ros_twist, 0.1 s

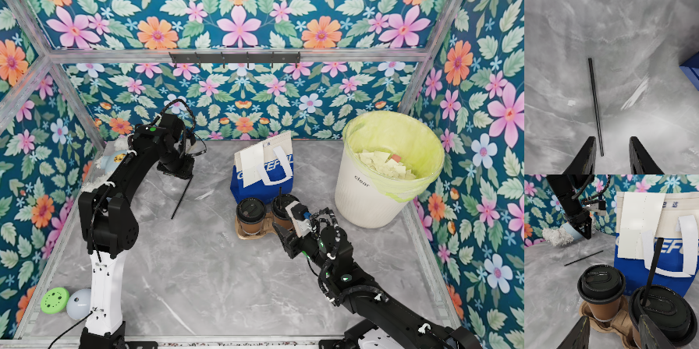R 288 -118 187, 76 63 -19, 64 -77 -1, 44. L 503 187 119, 26 -12 -96, -33 -94 3, 31. Camera -113 -57 895, 62 -1 -78, -1 -100 0

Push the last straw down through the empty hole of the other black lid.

right_twist: {linear: {x: 0.004, y: -0.001, z: 0.010}, angular: {x: 0.00, y: 0.00, z: 0.00}}
right_gripper: {position: 0.045}
left_twist: {linear: {x: 0.038, y: 0.037, z: -0.062}, angular: {x: 0.03, y: 0.08, z: 0.12}}
left_gripper: {position: 0.030}
